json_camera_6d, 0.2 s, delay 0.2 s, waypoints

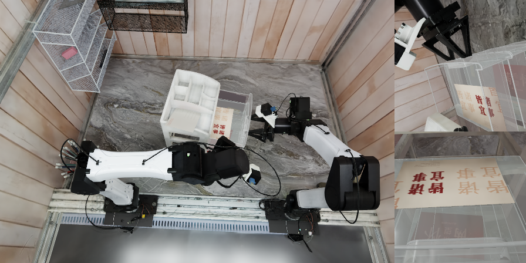R 198 -23 892, -90 -3 43, 25 -85 47, 63. L 108 47 725, 48 -30 83, -36 79 49, 0. Camera 934, 0 -47 -88
{"right": {"position": [0.198, -0.023, 0.892], "rotation": [-0.355, -0.527, -0.772, 0.247, -0.849, 0.466], "gripper": 0.063}, "left": {"position": [0.108, 0.047, 0.725], "rotation": [0.801, 0.534, -0.270, -0.362, 0.792, 0.491], "gripper": 0.000}}

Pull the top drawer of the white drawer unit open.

{"right": {"position": [0.210, -0.014, 0.882], "rotation": [-0.334, -0.513, -0.791, 0.224, -0.858, 0.462], "gripper": 0.042}, "left": {"position": [0.108, 0.047, 0.725], "rotation": [0.808, 0.529, -0.258, -0.360, 0.791, 0.495], "gripper": 0.000}}
